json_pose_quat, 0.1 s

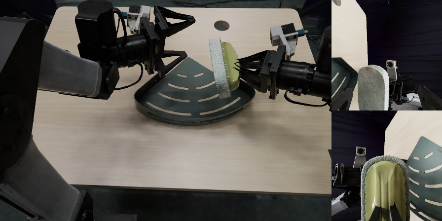R 321 11 139, 41 88 -25, 7 -30 -95, 12. L 363 120 173, 41 -91 -11, -1 -12 99, 95. Camera -47 131 555, 52 4 -85, 5 -100 -2
{"right": {"position": [0.321, 0.011, 0.139], "rotation": [0.583, -0.784, 0.096, -0.192], "gripper": 0.012}, "left": {"position": [0.363, 0.120, 0.173], "rotation": [0.648, 0.732, 0.136, 0.161], "gripper": 0.095}}

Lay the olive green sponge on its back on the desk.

{"right": {"position": [0.320, -0.001, 0.165], "rotation": [0.641, -0.729, 0.130, -0.200], "gripper": 0.000}, "left": {"position": [0.334, 0.101, 0.173], "rotation": [0.683, 0.713, 0.108, 0.111]}}
